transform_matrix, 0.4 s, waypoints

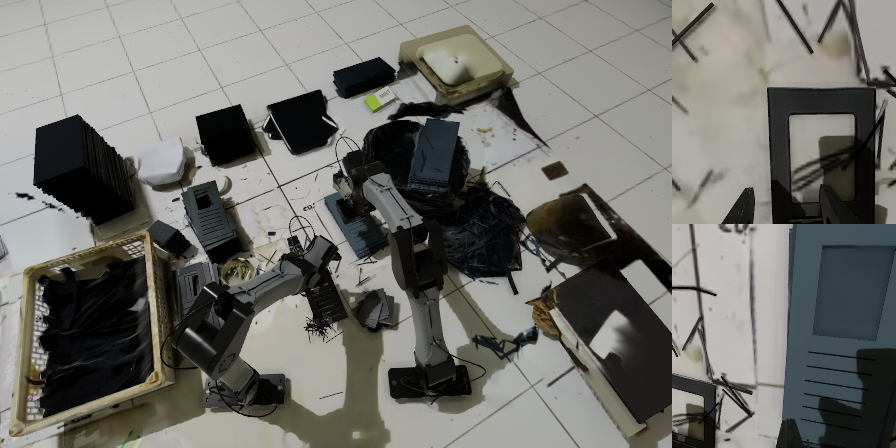R 444 -52 89, 10 25 -96, 45 -88 -18, 0. L 281 79 43, 35 10 -93, 32 -95 1, 43. Camera -92 -11 987, 50 0 -87, -4 -100 -2
right matrix: 0.889 0.447 0.098 0.444 0.413 -0.876 0.249 -0.052 0.197 -0.181 -0.963 0.089; gripper: 0.000
left matrix: 0.883 0.319 0.345 0.281 0.302 -0.948 0.102 0.079 0.360 0.014 -0.933 0.043; gripper: 0.043

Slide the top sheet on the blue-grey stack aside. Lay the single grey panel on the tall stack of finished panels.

right matrix: 0.890 0.450 0.070 0.440 0.420 -0.870 0.258 -0.044 0.177 -0.200 -0.964 0.062
left matrix: 0.876 0.323 0.357 0.280 0.299 -0.947 0.121 0.082 0.377 0.000 -0.926 0.040; gripper: 0.042
